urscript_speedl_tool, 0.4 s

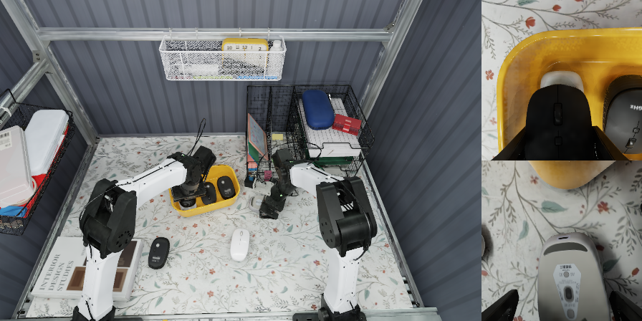R 97 846 493, -35 93 7, 32 4 95, 88. L -182 824 521, -25 93 28, 93 15 33, 59. Camera 886, 1 77 63, 100 -1 0

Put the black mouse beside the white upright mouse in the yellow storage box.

speedl(in_tool([-0.001, 0.000, 0.003, 0.00, 0.02, -0.01]), a=5) # right
rq_move(0) # right
speedl(in_tool([-0.006, -0.002, 0.012, 0.00, 0.00, 0.01]), a=5) # left
rq_move(55) # left
